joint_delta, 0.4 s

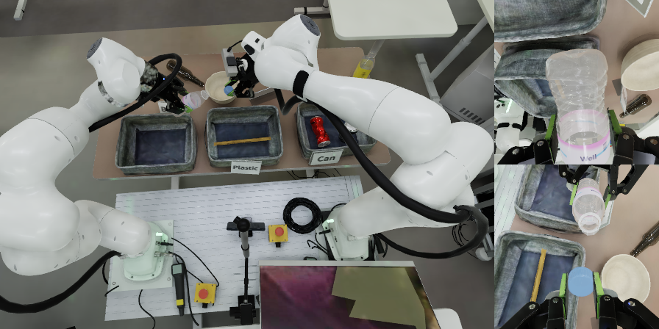R joints 22 -11 15 -124 43 133 -90, 418 21 278, 6 62 -78, 96 19 23, 30. L joints -23 -21 7 -139 -38 124 -84, 422 172 207, 0 -57 -82, 100 0 0, 55. Camera -158 6 1070, 36 -2 -93, -7 -100 0

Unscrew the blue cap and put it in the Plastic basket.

R452389560373299499705470 L530452413482658481345461
